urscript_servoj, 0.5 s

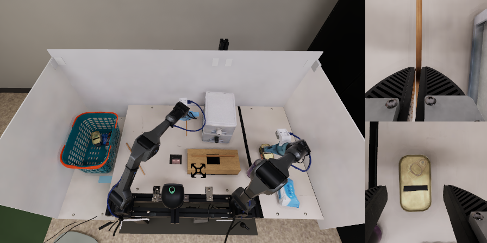R joints -54 87 -60 26 55 -68, 263 -492 248, 41 1 -91, 4 -100 0, 71. L joints -37 134 -125 10 62 -41, 485 -23 219, 41 -11 -90, 1 -99 12, 6. Camera -193 -8 1178, 56 1 -83, 1 -100 0
servoj([-0.9402, 1.5206, -1.0447, 0.4474, 0.9678, -1.1809]) # right
rq_move(61) # right
servoj([-0.6386, 2.3350, -2.1825, 0.1770, 1.0845, -0.7230]) # left
rq_move(239) # left

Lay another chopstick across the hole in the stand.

rq_move(58) # right
servoj([-0.6366, 2.3291, -2.1900, 0.1832, 1.0861, -0.7221]) # left
rq_move(255) # left
